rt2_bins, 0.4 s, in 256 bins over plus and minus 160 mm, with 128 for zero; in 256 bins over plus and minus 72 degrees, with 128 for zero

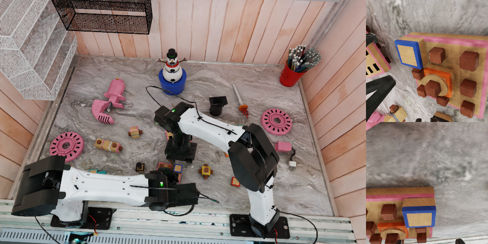R 190 -24 68, -29 0 -96, -15 -99 4, 42. L 134 22 81, 57 0 -82, -79 26 -56, 7. Camera -91 -30 853, 50 1 -86, 4 -100 2

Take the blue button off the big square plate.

0 124 129 112 128 128 128 138 134 127 123 128 128 128 236
